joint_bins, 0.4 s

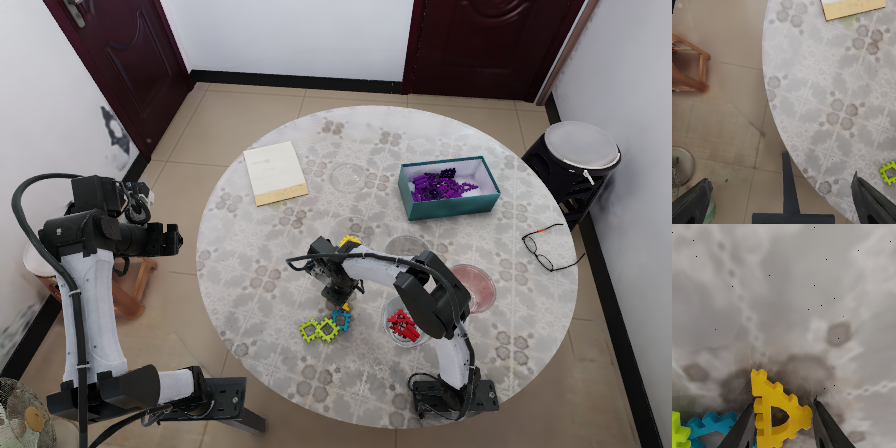R joints 46 115 76 -47 0 -10, 263 -36 17, 5 7 -100, 83 -56 0, 37. L joints 13 77 99 -85 7 10, 271 356 319, 47 -1 -88, 2 -100 3, 92. Camera -136 -34 980, 56 0 -83, -2 -100 -2

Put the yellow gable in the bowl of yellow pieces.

113 130 180 73 125 118 57 128 128 128 128 128 128 255
